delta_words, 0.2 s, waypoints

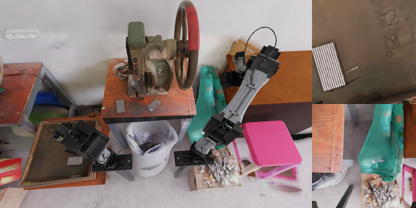R 355 605 466, -3 88 47, 100 1 5, 92. L -456 933 264, -41 91 9, 24 1 97, 74. Camera 919, 0 87 50, 100 0 0

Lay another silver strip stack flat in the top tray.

R right 0 L right 34 up 52 away 61 tipaway 2 cw 17 tipleft 4 open 1
